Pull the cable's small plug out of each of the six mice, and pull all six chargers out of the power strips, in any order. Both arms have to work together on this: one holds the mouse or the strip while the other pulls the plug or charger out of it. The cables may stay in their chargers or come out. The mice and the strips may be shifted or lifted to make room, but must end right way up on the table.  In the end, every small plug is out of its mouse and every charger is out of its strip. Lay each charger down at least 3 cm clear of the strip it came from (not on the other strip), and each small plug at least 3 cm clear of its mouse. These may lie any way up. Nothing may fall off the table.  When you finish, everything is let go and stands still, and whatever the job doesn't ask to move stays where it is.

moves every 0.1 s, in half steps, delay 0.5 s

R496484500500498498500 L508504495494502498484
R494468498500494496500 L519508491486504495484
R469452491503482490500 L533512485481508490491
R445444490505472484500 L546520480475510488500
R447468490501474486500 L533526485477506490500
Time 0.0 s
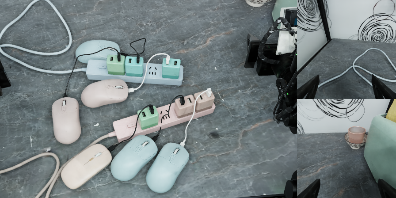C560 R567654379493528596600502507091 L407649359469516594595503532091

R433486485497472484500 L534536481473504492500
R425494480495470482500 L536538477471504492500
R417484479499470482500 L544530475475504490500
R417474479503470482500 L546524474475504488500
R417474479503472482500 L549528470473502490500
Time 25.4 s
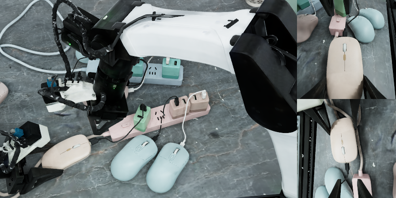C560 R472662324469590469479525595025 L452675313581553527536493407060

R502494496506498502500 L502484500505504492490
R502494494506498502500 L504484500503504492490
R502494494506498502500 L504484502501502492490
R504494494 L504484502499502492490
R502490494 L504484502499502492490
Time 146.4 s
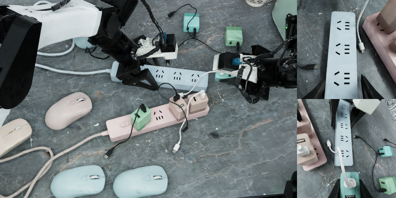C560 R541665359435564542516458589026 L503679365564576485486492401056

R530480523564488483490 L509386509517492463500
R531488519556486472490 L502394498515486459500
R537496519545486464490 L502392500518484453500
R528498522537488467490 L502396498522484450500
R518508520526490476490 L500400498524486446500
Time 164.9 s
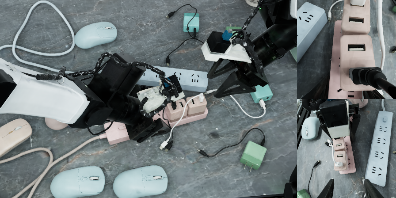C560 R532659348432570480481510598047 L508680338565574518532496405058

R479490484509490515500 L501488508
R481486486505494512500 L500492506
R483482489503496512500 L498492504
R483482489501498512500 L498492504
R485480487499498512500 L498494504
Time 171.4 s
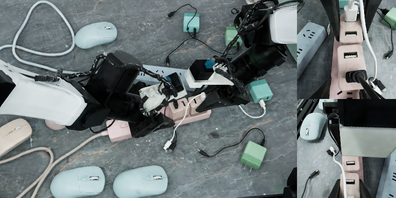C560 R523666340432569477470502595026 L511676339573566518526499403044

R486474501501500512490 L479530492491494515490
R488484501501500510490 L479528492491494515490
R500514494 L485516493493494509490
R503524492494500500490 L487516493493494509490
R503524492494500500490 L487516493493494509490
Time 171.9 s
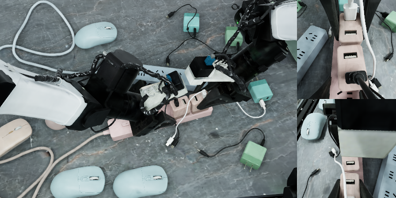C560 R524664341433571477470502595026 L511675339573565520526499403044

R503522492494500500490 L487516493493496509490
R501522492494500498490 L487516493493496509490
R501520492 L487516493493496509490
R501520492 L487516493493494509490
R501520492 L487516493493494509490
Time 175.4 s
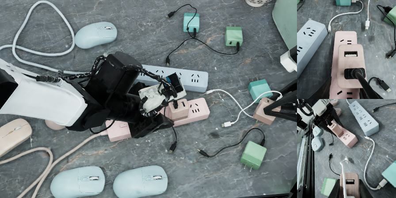C560 R561665338412547504531552580026 L510677339572567519527499404044

R514538455440516497490 L500482500500500502520
R510542457446514498490 L500478500500500502520
R507538458458506497490 L500480500500500502519
R507530458468498493490 L507472507
R509524461477492492490 L499468508504498494500
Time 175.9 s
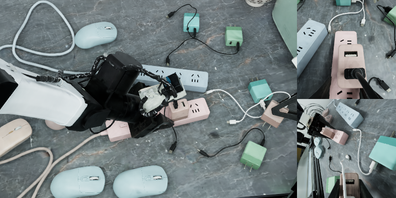C560 R566669339411544508541572556026 L510677339572567519527499404044

R509522459481488492490 L489468507504498494500
R521514460483486493514 L470468502502500496500
R535506461485484491514 L458462501502500496500
R553490462495476490513 L456462500
R563478461505464486500 L462462501500502496500
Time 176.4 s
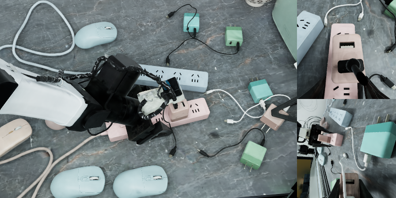C560 R566672338410543512544582536026 L509679337569570517526498403063

R550480452513454487500 L480462502
R531484444517446487500 L492462505502502494500
R505488434519442489500 L500462506502500494500
R495492433521442488500 L501462508503498492500
R476494430523444486510 L501462508503498492500
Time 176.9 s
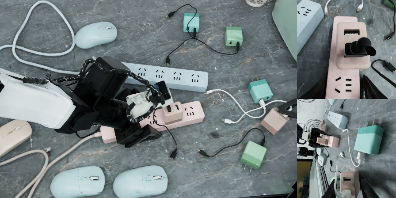C560 R572670340411544515546581536038 L502680335568572516526497403063

R462494429528444482510 L503462508503498492500
R438494427528446482505 L503466510503498492500
R431502432530448480500 L507472511505500492500
R444510443524456480500 L511478511505500492500
R443512457524462482500 L511482509504500494500
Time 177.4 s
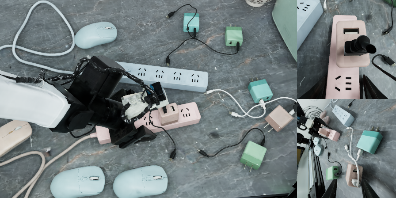C560 R576666339412546510543569558040 L500680335567573515524497403063

R440510467524468482500 L511486509504500494500
R432510468524468482500 L509486509504500494500
R429506480524472482500 L509488509504500494500
R430506492524474482500 L509488509
R436506501521478484500 L507492507
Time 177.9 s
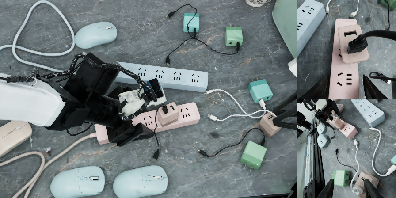C560 R562663332413549500530555578047 L499677335567572515525497403063

R441506513521480484500 L505494506
R442504525522482482500 L504496504
R447506530522484482500 L502496502
R450502542524484480500
R453500554526486480500
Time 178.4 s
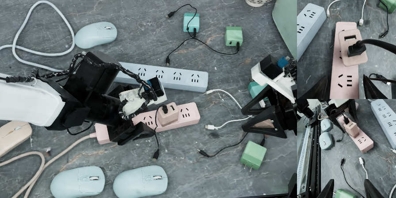C560 R544660329415552494516537591047 L499676335569571515525497403063

R455496561530486480500
R474504550524492480500
R481512541522492482500 L500500500500500502494
R483518535520490480500 L500502500500500502494
R481518533520488480500
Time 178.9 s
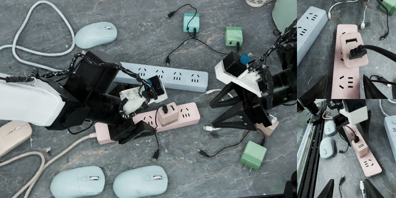C560 R529657331416553487502525597047 L500676336569570516525498403063

R485518533520490480500 L496504496
R493520534520492480500 L496506496
R502524530518496479500 L496506496
R506532527522494478500 L496506498
R508538523526492478500 L496506498
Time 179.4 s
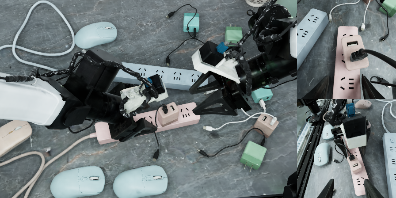C560 R519653335417554484491516598047 L500675336570570517525498403058

R508542523530488478500 L496504500
R510548523532486476500 L498504500
R512546523530490476500
R516542523526494476500
R518538524524496478500
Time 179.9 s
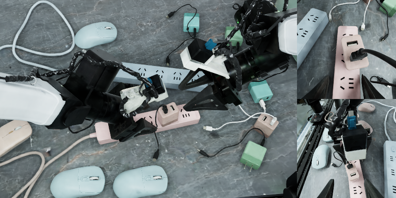C560 R515652336418554481485512598047 L500675336570570516525498403058

R520536522520498478500
R520536520518500477500
R520536520516500477500
R519534518514500477500
R517530513512502479500
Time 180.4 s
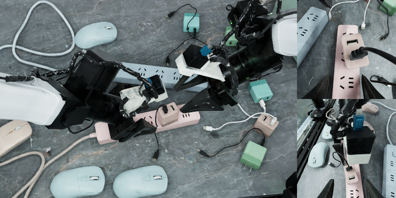C560 R513654336419555480479505598047 L500675336569570516525498403058

R515524509507502483500
R511516507505502486500
R510512503503502492500
R506506500
hold
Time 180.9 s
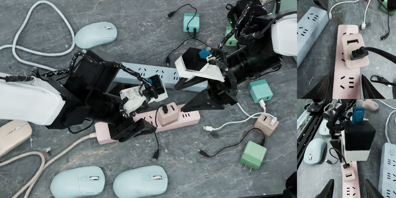C560 R514656338421559482478501598047 L500675336569570517525498403058

hold
hold
hold
hold
hold
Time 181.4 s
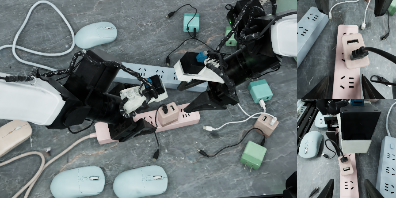C560 R516659339425564485479499598047 L500675336569570517525498403058

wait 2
R498496500
R498496500
R479496490500502502500 L477502490498502500500
R459494483500506502500 L455504482498506502500
R461496483 L459502481498506500500
R474496496500506502500 L477492488500508498500
R491500511500508500500 L497486490500508496500
R497502512498506498500 L501488490500506496500
R492528505 L501496492
R482552503 L500504494
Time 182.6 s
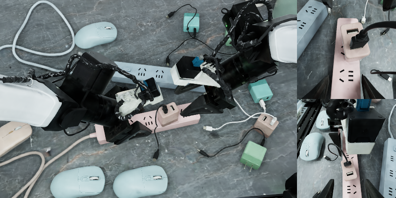C560 R513658336425564484479499598047 L496677335568572516526497403058

R478568498 L500510494
R476570500 L500514498
R483544509 L500512498
R489524513 L500512498
R493510513 L500510498
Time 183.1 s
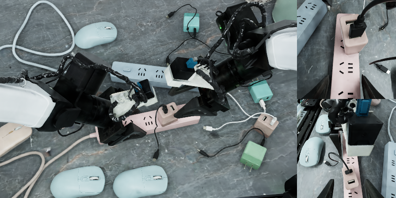C560 R511659336424563486481499598047 L494677334568572515524497403058

R495508508 L500510498
R498510504 L498512496
R498510502 L498510496
R500510502500500498460 L498506498498502500460
R500508500500500498460 L500500500500502500460
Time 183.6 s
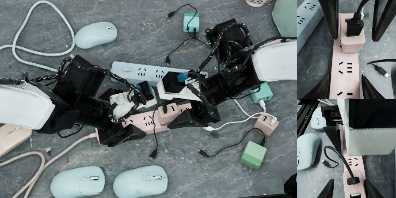C560 R508667335424563485481501598047 L495677334569571515524498403058

R500504500500500500473 L502500500500500500460
R500504500500500500475 L502498500500500500460
R500502500500500500475 L502498500500500500460
R500502500500500500475
L487518491493500509490
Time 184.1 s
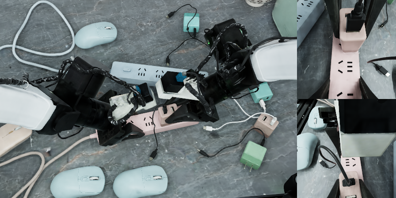C560 R508668335424564486482500598027 L494679334569571514523497403044

R500500502 L474538480489498517490
L474538480489498517490
R496486504498498502490 L472538480487498517490
R492470505498498504490 L470540477486498519490
R492468505 L470540477486498519490
R492466503 L472540480489498517490
R491468507492498503490 L472538480489496517490
R491468509484498501490 L472538480489496517490
R491468507492498503490 L470540479486496519490
R494468504501500508490 L470542477488498519490
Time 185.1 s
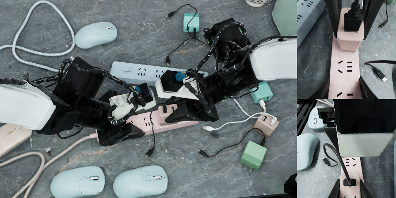C560 R508668335425564485482501598026 L494679334569571514523497403044

R496470496515502511490 L470542477490500519490
R496470494525502512490 L474540478490500519490
R496462498519502510490 L477534482491498515490
R493454507510500505490 L479528486491496513490
R491454511506500504490 L481524490489492511490
